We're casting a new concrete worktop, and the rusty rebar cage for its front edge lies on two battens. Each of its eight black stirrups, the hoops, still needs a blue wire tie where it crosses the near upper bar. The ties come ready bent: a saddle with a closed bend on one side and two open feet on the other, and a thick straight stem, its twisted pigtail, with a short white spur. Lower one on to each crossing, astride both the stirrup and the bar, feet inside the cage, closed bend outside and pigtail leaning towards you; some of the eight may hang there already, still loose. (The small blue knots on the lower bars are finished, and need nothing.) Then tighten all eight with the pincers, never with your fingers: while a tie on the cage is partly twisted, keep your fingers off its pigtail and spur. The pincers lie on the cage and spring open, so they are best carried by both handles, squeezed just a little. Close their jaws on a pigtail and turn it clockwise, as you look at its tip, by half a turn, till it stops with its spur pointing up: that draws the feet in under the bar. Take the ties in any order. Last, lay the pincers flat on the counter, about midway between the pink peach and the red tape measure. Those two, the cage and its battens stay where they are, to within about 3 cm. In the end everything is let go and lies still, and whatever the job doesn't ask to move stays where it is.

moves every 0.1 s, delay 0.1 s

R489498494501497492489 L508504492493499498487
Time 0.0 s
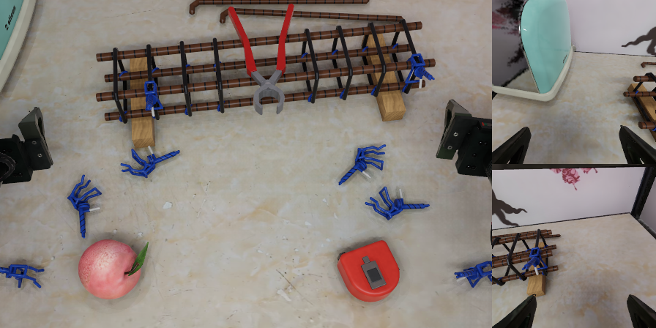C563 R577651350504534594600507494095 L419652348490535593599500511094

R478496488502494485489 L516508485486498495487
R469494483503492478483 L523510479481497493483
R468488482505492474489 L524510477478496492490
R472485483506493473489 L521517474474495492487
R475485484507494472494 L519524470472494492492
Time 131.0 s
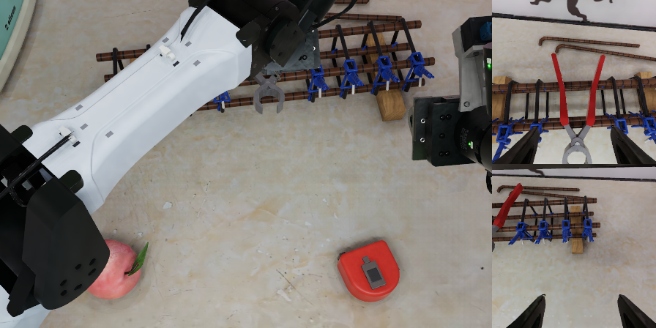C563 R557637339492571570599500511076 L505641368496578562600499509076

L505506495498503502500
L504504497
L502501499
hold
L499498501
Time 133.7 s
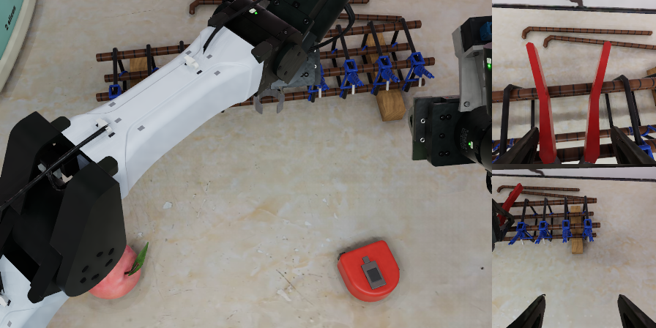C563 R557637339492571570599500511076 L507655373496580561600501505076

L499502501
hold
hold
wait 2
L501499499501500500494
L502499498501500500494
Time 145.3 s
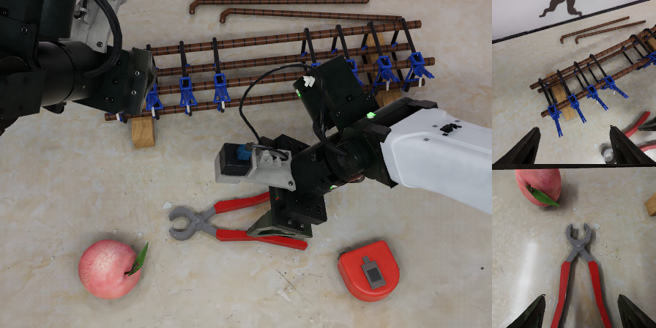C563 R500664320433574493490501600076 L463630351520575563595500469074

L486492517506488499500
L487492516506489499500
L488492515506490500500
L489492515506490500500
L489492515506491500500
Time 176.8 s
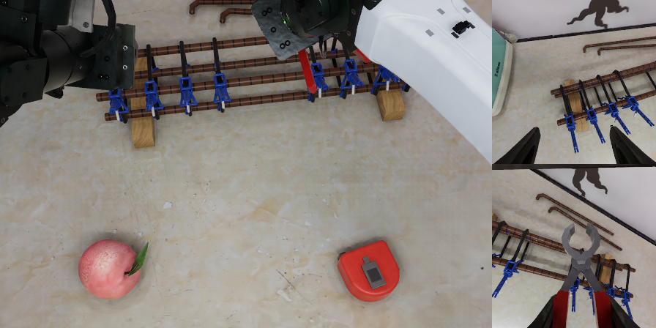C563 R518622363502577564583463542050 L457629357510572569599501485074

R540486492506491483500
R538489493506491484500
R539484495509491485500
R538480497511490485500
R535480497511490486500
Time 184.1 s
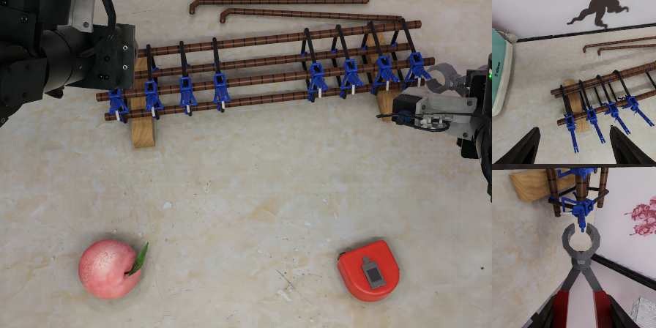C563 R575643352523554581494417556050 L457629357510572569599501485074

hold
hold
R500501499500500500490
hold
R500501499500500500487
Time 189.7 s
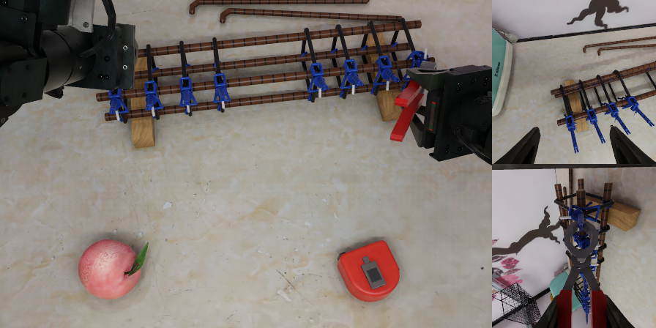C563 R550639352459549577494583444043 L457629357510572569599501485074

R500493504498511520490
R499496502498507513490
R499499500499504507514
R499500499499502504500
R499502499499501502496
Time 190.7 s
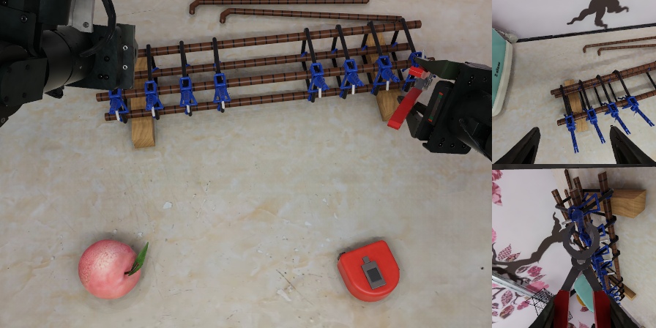C563 R550638353459544580474579444048 L457629357510572569599501485074

R500495493500500500507
R501491486
R502485477
R504482471
R504490478
R503501486496500499500
R501511493494500499500
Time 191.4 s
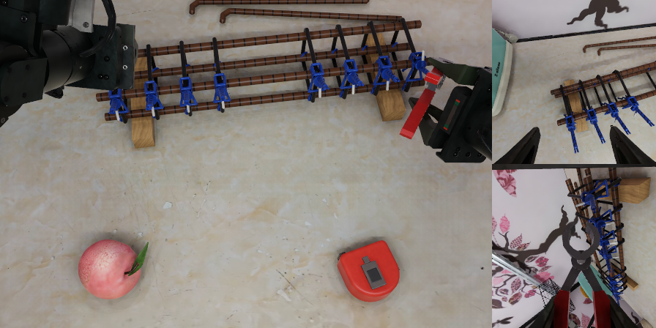C563 R551629346459539583474582449048 L457629357510572569599501485074

R500513495494500499500
R500511497495500499500
R501509498496500499500
R501507498497500499500
R501505499
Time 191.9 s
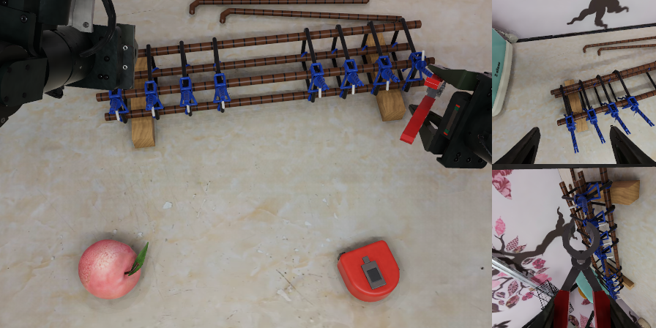C563 R551631344459543581474579445048 L457629357510572569599501485074

R500504500
R500502500
hold
hold
hold
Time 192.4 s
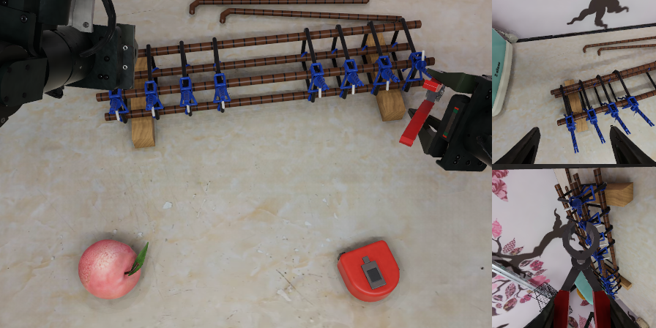C563 R551632344459544580474579444048 L457629357510572569599501485074

R500499500511490480500
R500499500521479461500
R500499501529471446500
R500499501533467438500
R500499501535465434500
R500498501536464431500
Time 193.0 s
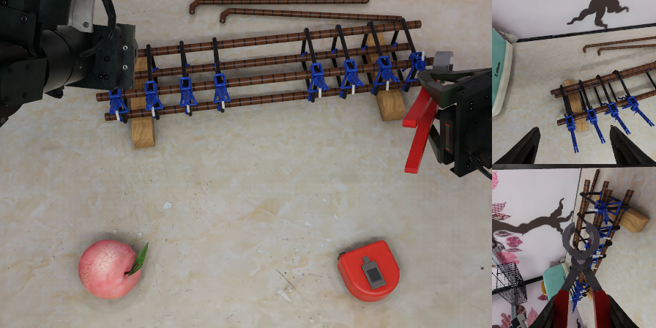C563 R551633344459544580546586476048 L457629357510572569599501485074

R500498501537463430500
R499498500537463430500
R500498500537463430500
R500499500537463430500
R500499500537463430500
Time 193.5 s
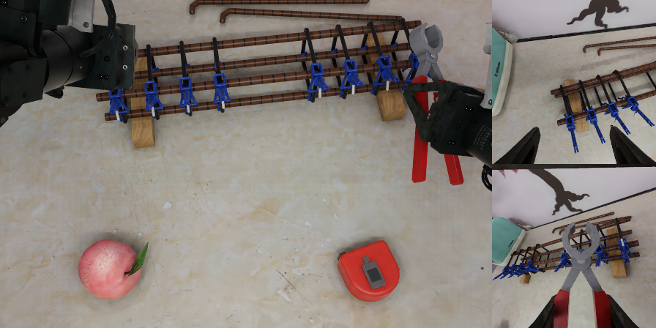C563 R551633344458544580590530531048 L457629357510572569599501485074

R500499500537463430500
R499498501537463430500
R499498501537463430500
R499498501537463430500
R500498501537463430500
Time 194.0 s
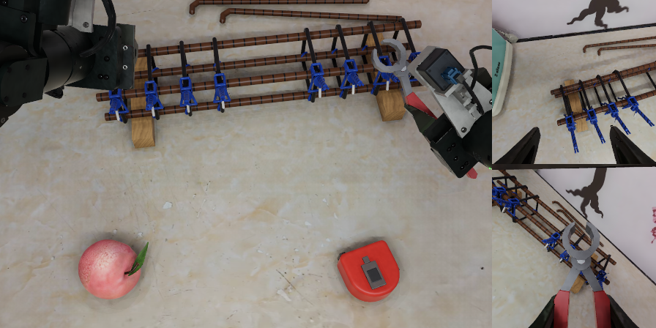C563 R551634344459545579554442561048 L457629357510572569599501485074

R505499501525478443500
R509501500514493457500
R513502500506506468500
R515500499502513474500
R520497500501518477500
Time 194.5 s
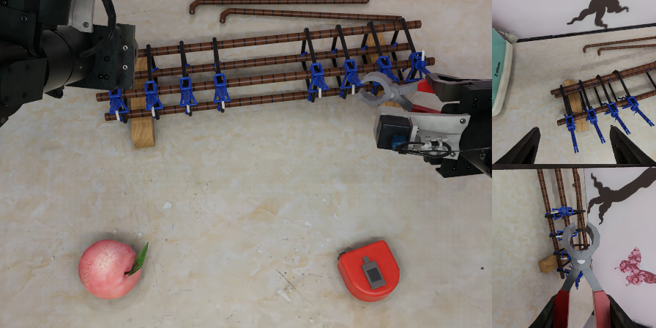C563 R554637343474552581503416554048 L457629357510572569599501485074

R523494501502520478500
R524490502502521479500
R523489503503522480500
R523491503502523480500
R523494502501522481500
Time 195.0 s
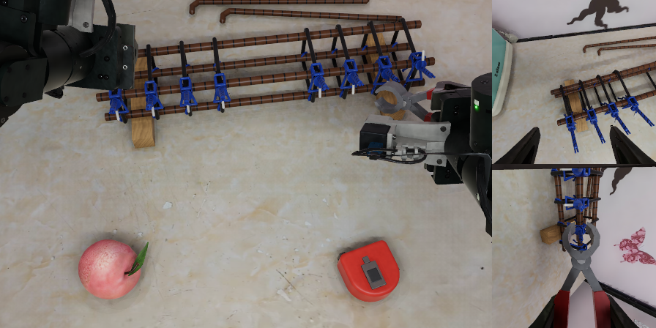C563 R559638343505555583491417555048 L457629357510572569599501485074

R520494501501518486500
R515492504502513492500
R509492507504509496500
R504493510504506499500
R501494511504504501500
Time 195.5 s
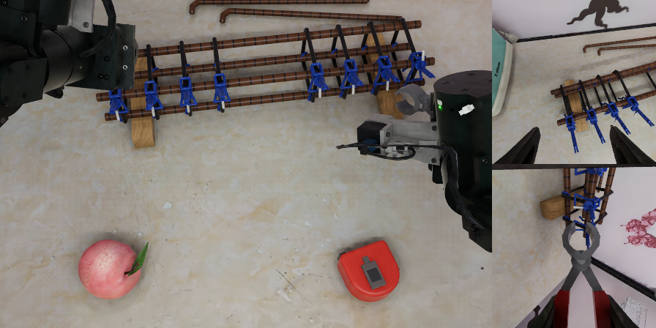C563 R564641343523555580486421559048 L457629357510572569599501485074

R499491512505503502500
R499488511505503502500
R499486509506502502500
R499485508506502502500
R500485507506503502500
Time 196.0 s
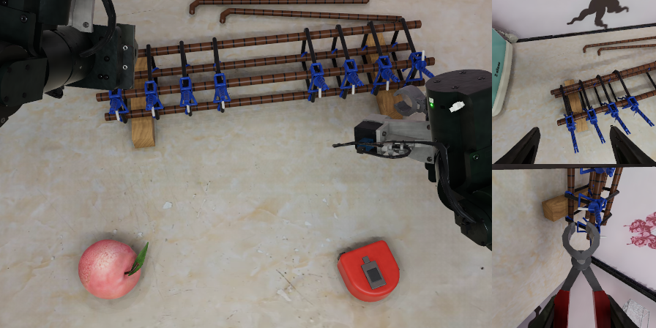C563 R563642344524555580486421559048 L457629357510572569599501485074

R500486506505503502500
R501487506505503502500
R500488505504502502500
R500492504503502502500
R500496502
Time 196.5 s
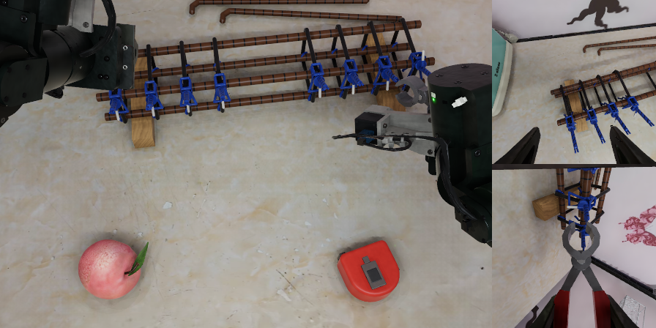C563 R563639346525552582488418556048 L457629357510572569599501485074

hold
hold
hold
hold
R499501501
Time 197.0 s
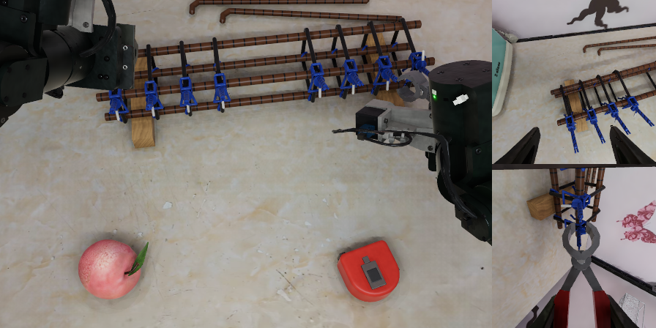C563 R564639346525552582489418556048 L457629357510572569599501485074

R499501503
R499501504
R499501504
R500501504
R500501504
R500501504
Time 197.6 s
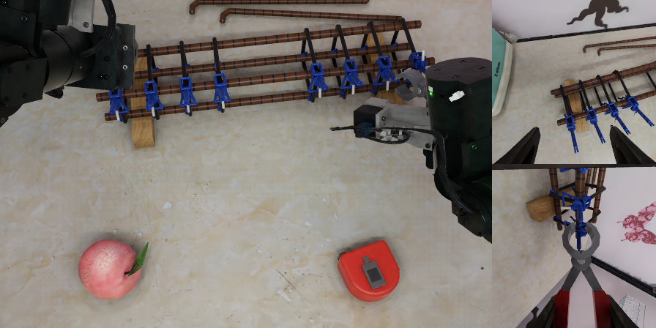C563 R563639347525552581489418556048 L457629357510572569599501485074

R499501504
R499501503
R499502503
R500502503
R500502504
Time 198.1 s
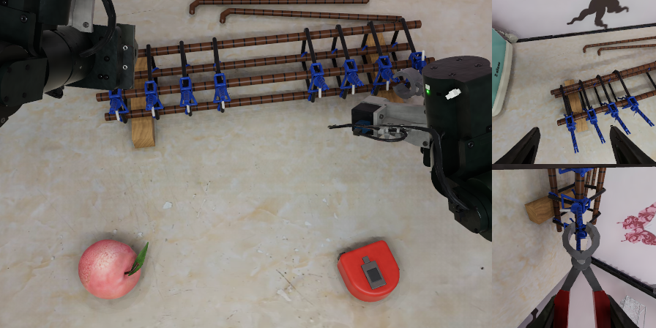C563 R563640348525552582489418556048 L457629357510572569599501485074

R499503505
R499503505
R500504506
R500505506
R500504505
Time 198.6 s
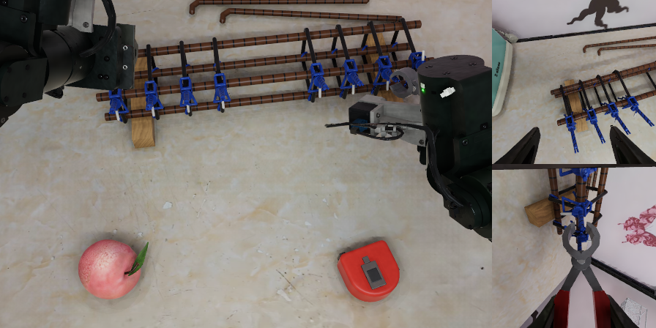C563 R562641350525552581489418556048 L457629357510572569599501485074

R501502504
R501500503
R501500502
hold
hold
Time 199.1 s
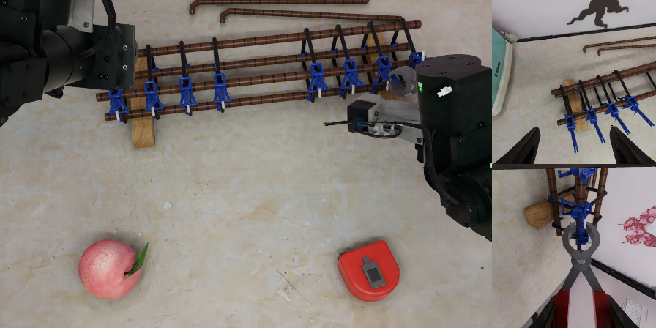C563 R562642350525552582489418556048 L457629357510572569599501485074

hold
hold
hold
hold
hold
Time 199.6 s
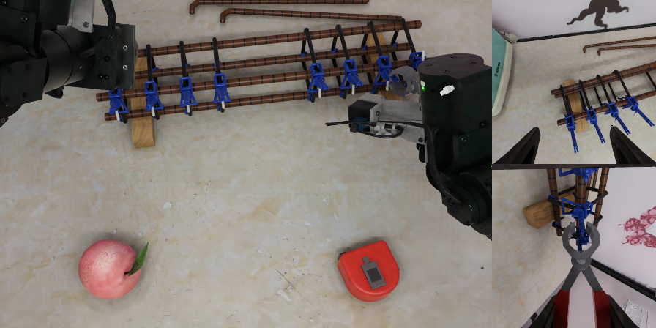C563 R562642351525552582488418556048 L457629357510572569599501485074

hold
hold
R501500500501500500490
hold
R500500499501500500488
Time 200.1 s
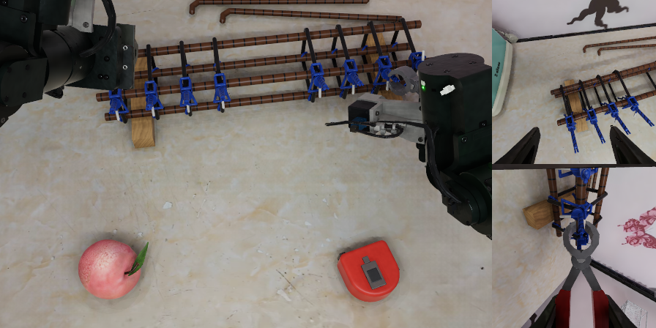C563 R562642351524552582488418555044 L457629357510572569599501485074

R500501499500500500491
R500501499500500500491
R500501499500500500492
R500505497499505507490
R501508495498510514490
R500510493497514521490
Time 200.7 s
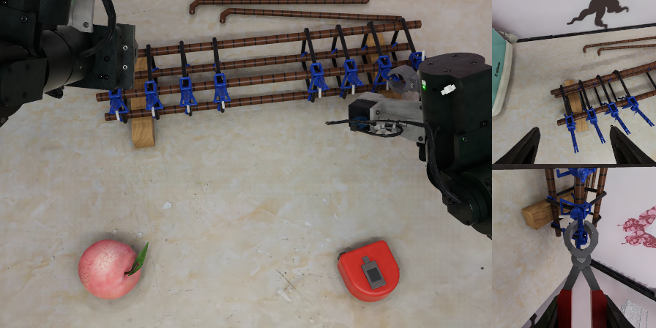C563 R562642351524553581493417556043 L457629357510572569599501485074

R499511493496516524490
R499512493495517525490
R498512492495517526490
R497512492495518527490
R497512492495518527490
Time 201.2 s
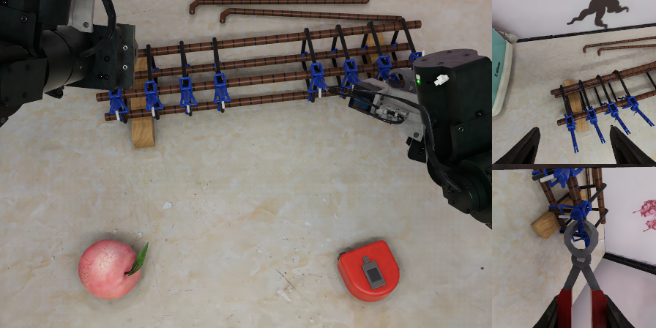C563 R562645348523562575525422557043 L457629357510572569599501485074

R496512492495518527490
R495512491495518527490
R494511492495519527490
R493511492494519527490
R492510492494519527490
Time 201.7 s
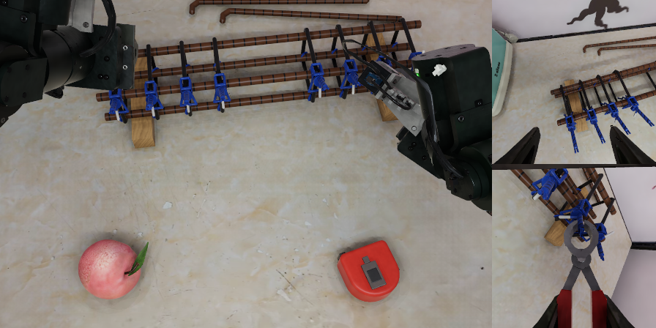C563 R559649346517571568558437551043 L457629357510572569599501485074

R491510492494518527490
R490509492494518527490
R490509493494518527490
R489508493494518527490
R488507493494518527490
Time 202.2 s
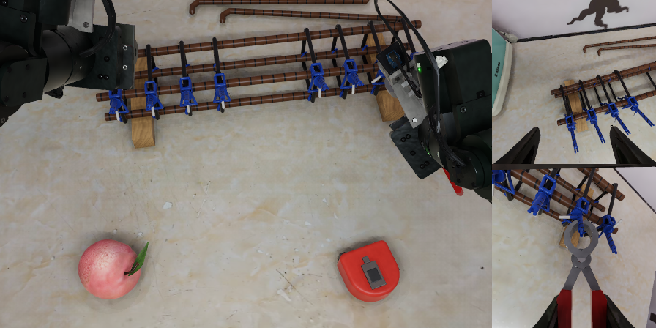C563 R556651344507577563583461538043 L457629357510572569599501485074

R487506494494518527490
R487505494493518527490
R487504494493518527490
R487503495493518527490
R486503495493517527490
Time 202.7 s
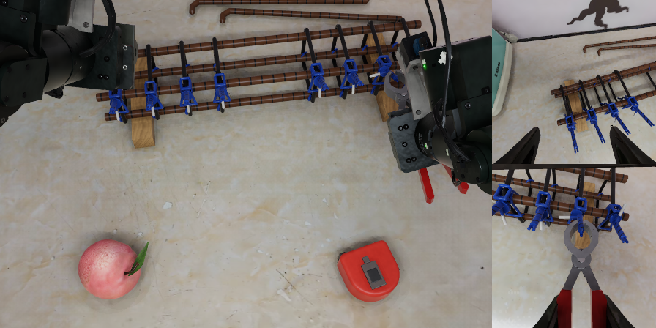C563 R552652343496580560597490521043 L457629357510572569599501485074

R486502496494517527490
R486501497494517527490
R486500497494517528490
R486499498494517528490
R487499498494517528490
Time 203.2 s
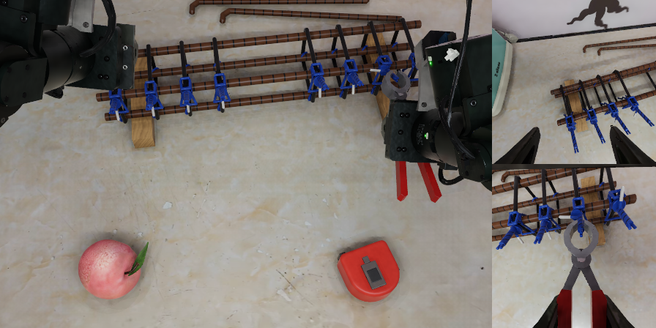C563 R548651343483580558598520500043 L457629357510572569599501485074

R487498499495517528490
R487498499495517528490
R487497500495517528490
R487496501495517527490
R488495501495517527490
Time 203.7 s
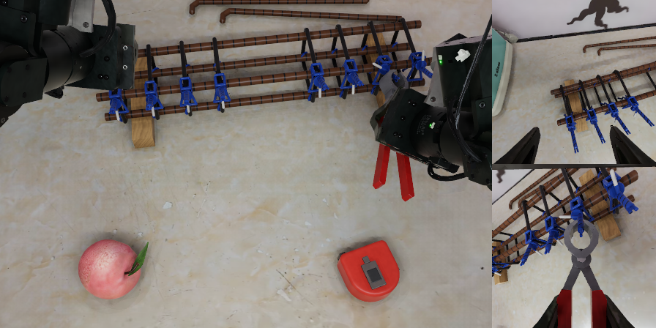C563 R543649343471576559585548480043 L457629357510572569599501485074

R489494502495517527490
R490494502495517528490
R490493502495517528490
R491493503496516528490
R492492503496516528490
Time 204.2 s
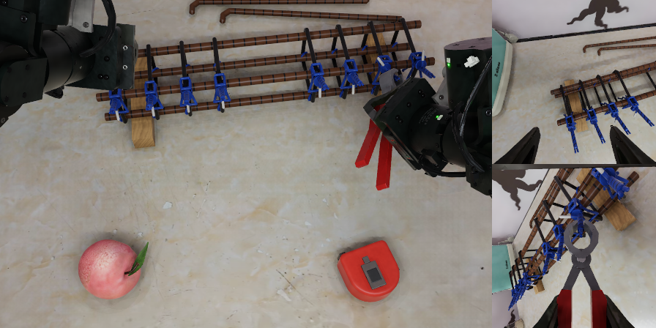C563 R540646345462568563561570462043 L457629357510572569599501485074

R493492504495516527490
R493491504495516527490
R494491505495516527490
R495490505496516528490
R496490505496516528490
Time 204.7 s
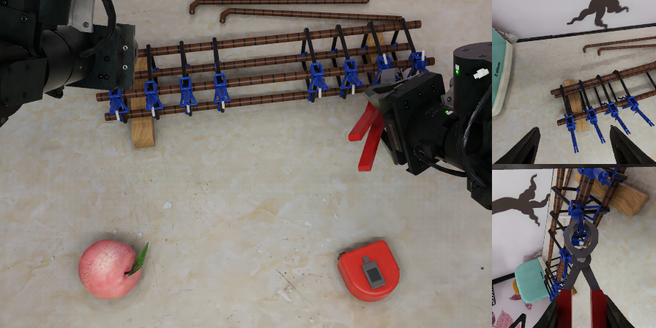C563 R539643347457558569528582450043 L457629357510572569599501485074

R497490506496516528490
R498490506495516528490
R499490506495516527490
R500490506495516527490
R502490506496516527490
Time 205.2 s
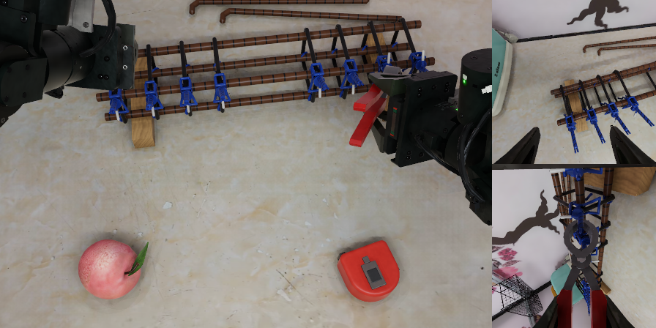C563 R538639350455547576491583444043 L457629357510572569599501485074

R502493504497512520490
R501497502497508513490
R500499501498504507514
R500500500499502504500
R500501499499501503496
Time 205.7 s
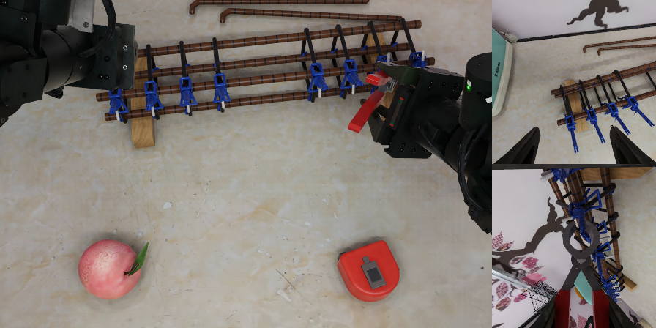C563 R538637351456541580473579445057 L457629357510572569599501485074

R500502498499501502489
R500503498499500501493
R500503498
hold
hold
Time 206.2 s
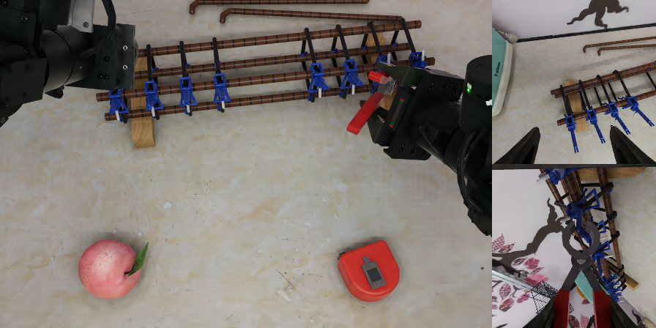C563 R539638351456541580471578444048 L457629357510572569599501485074

R501496493
R502491487
R503484477
R504478471
R503485477
R501496486497500499500
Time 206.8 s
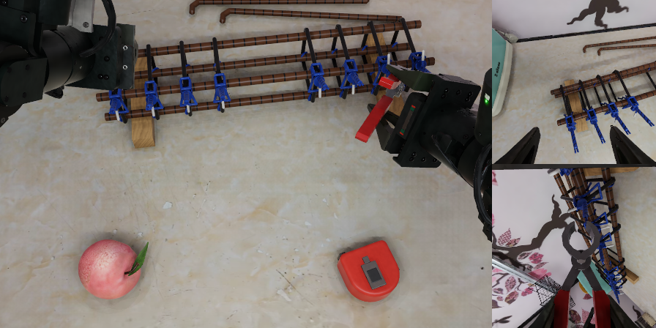C563 R540630345455536582470580448048 L457629357510572569599501485074

R500509492495500498500
R499511494494500498500
R499508495496500498500
R498506496497500499500
R498504497
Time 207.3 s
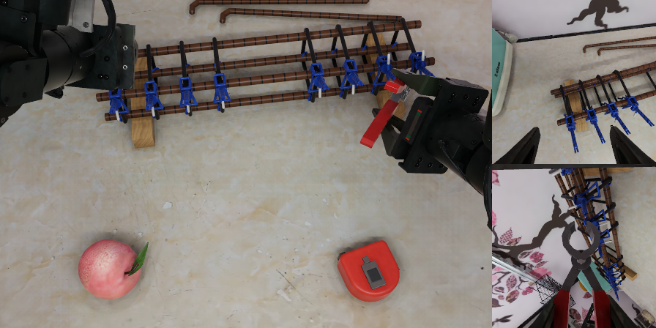C563 R540631343456540580471578445048 L457629357510572569599501485074

R499502498
hold
hold
hold
hold
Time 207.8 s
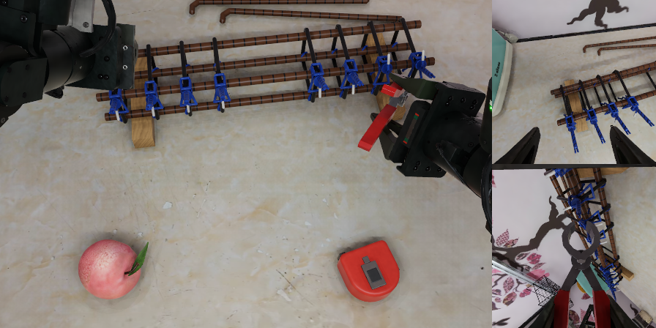C563 R540632343456541580471578444048 L457629357510572569599501485074

R500498500
R500498500
R500498500
R500498500
R500498500
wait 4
R499499500511490481500
R500499501521481462500
R500499501530473446500
R500499500535469438500
R500499500537467434500
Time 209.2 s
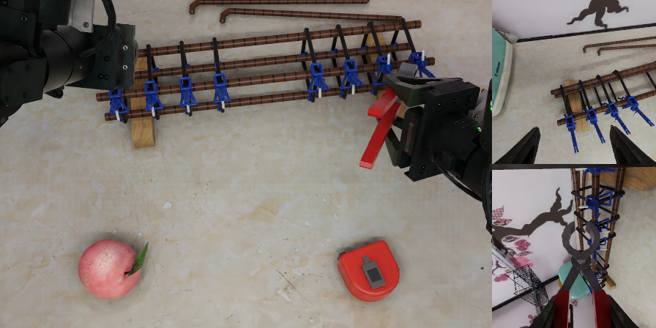C563 R540632342456541580514591461048 L457629357510572569599501485074

R500499501538466431500
R500500501539466430500
R500499501539466430500
R499499500540465430500
R499499500540465430500
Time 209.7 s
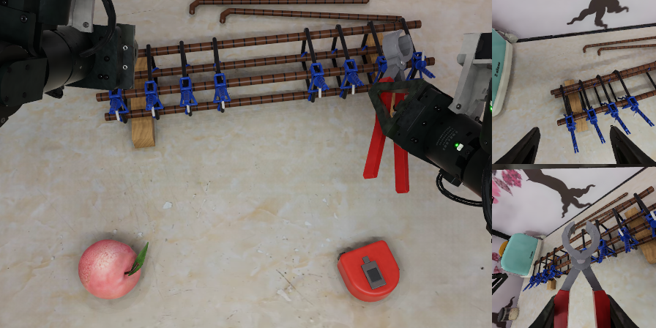C563 R540633342455541579582554518048 L457629357510572569599501485074

R499499500540465430500
R499499500540465430500
R499499501540465430500
R500499501540466430500
R500499501540466430500
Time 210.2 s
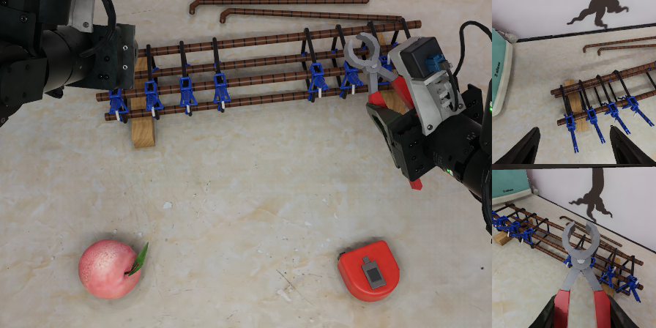C563 R540633342455542579573466559048 L457629357510572569599501485074

R500499501540466430500
R499499501540465430500
R499499501540465430500
R504500501526481445500
R509501501515498460500
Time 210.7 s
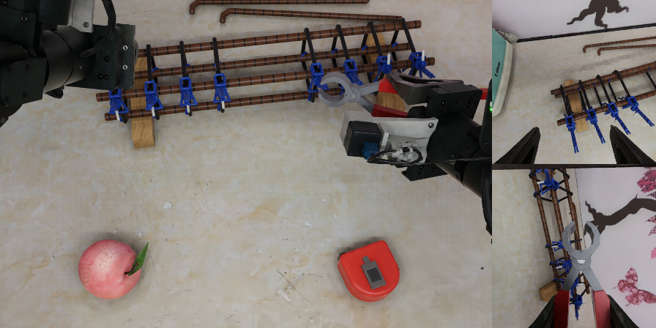C563 R541633342457543580496411545048 L457629357510572569599501485074

R513502502506512472500
R518502503502520479500
R524503505499525482500
R526500506499528483500
R527498507499529485500
